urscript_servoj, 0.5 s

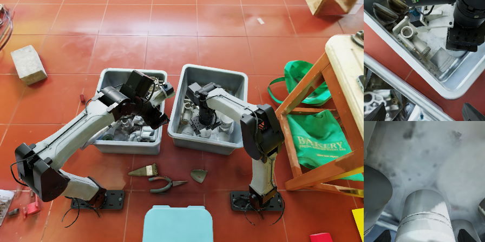R joints 34 115 86 -69 -1 8, 283 -114 56, -11 -4 -99, 43 -90 -1, 71. L joints -36 84 78 -51 11 16, 280 64 215, 31 -47 -83, -83 -56 0, 82. Camera -121 -12 903, 47 0 -88, 1 -100 1
servoj([0.6006, 1.9990, 1.5034, -1.1967, -0.0241, 0.1473]) # right
rq_move(64) # right
servoj([-0.6278, 1.4584, 1.3586, -0.8969, 0.2005, 0.2830]) # left
rq_move(35) # left

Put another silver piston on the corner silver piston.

servoj([0.6015, 2.0023, 1.4855, -1.1854, -0.0200, 0.1511]) # right
rq_move(61) # right
rq_move(34) # left
